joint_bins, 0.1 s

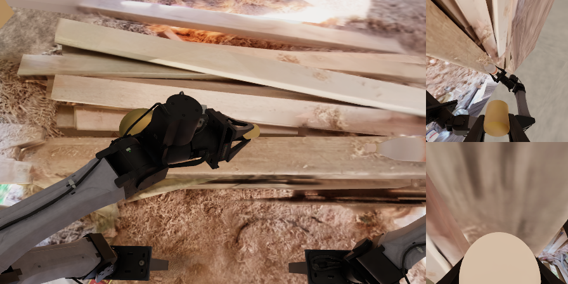R joints -50 126 98 -71 -20 39, 294 -553 36, 17 34 -93, -99 4 -17, 62. L joints -49 75 58 -10 14 -106, 248 -39 242, 39 -80 -46, 52 -22 82, 27. Camera -8 -5 763, 41 6 -91, 2 -100 -5

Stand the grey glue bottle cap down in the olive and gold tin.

131 122 125 130 123 131 61 128 128 128 128 128 128 48
